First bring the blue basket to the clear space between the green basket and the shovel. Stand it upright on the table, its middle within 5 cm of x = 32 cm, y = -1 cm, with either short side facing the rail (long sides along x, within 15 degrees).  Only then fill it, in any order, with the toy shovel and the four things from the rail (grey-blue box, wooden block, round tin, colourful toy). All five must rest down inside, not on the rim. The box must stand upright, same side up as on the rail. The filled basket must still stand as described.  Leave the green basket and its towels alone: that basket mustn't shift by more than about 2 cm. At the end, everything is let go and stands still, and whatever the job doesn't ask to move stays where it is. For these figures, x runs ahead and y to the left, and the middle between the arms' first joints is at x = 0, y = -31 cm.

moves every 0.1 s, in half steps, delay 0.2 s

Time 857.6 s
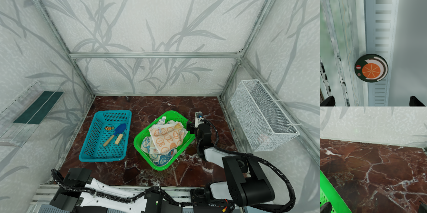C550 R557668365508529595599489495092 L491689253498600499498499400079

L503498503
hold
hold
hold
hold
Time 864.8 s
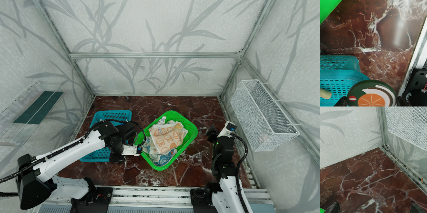C550 R581650337537523590589520458075 L446669307493600496507496400052

R534550406473528520500 L453480566504508492500
R532544405474530519500 L453488568504508492500
R528536406474528519500 L457492573506508492500
R528534406476530518500 L459496576511508491500
R527534404474530519500 L461498578512508490500
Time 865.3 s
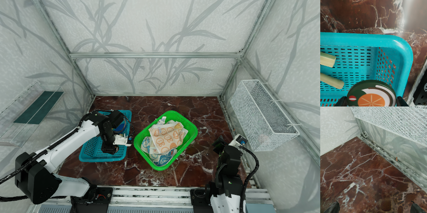C550 R588656320549536580578524442075 L433669319494600493508494401052

R519534405476528521500 L460500580512506490500
R517532405476530521500 L460500583514506491500
R512530409477530522500 L460502586514506491500
R508530410475528523500 L459504584514506491500
R506528411475530523500 L457504586515504493500
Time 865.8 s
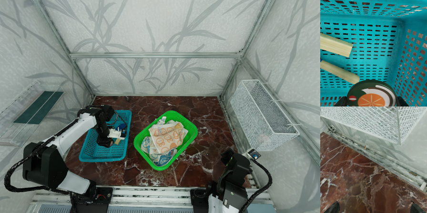C550 R595660302562549561559522422075 L422675331495600492508492401052

R503526414475528523500 L457506586515504493500
R500526422475524523500 L457508586516504491500
R501528423475524526500 L457510586516504491500
R499528428475520526500 L458518580516502491500
R497524432479516525500 L462522579516502491500
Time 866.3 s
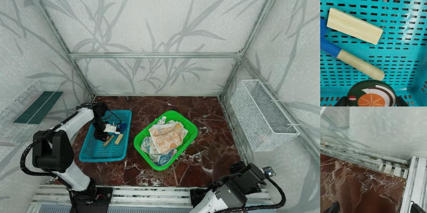C550 R601664282570564532528516405075 L411682343496600492509492401052

R497518434482512523500 L471532569515502493500
R498516439486510520500 L481536561516502494500
R497510469490498513500 L492520549518502493500
R496506477492494512500 L497514537516502494500
R498502479495496510500 L499512524513500494500
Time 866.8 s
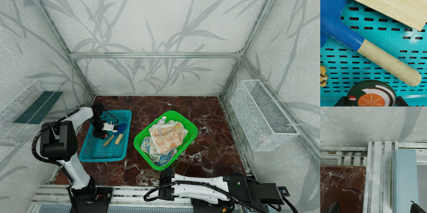C550 R603668264565576505501506400075 L404693352497600493508493401052

R500502469495504510500 L501514520510500494500
R499504474496502508500 L501512517508500494500
R501500483498498507500 L503506519508498494500
R503498485498500504500 L503500516508498494500
R505494488 L504496515508498494500
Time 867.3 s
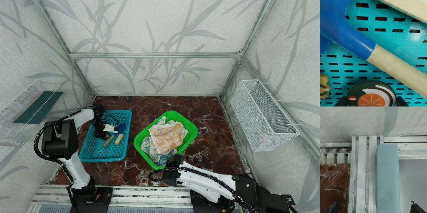C550 R603670257560580499496501400075 L403698354497600496507496400052

R505494490500500500500 L503496513508498494500
R505494488500500500500 L503496513506498495500
R507494489500500503500 L505498512505498493500
R505494490 L503496513505498493500
R504494499 L505492512505498493500
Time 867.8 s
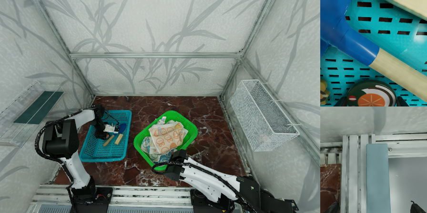C550 R603671253558581495493499400075 L403700354497600497507497400052

R503492500 L503490510505498493500
R501492504 L503488510506498495500
R501492504 L505488512506498495500
R501492504 L503488510506498495515
R500494506 L503488510506498495515
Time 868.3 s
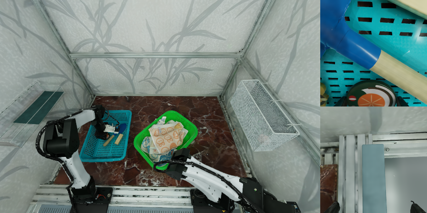C550 R604671252557582494492498400075 L403701354497600497507497400052

R498498504 L502488509506498495510
R495502504 L504488507
R495504504 L504488507
R495504504 L502488506
R497502503 L501488504
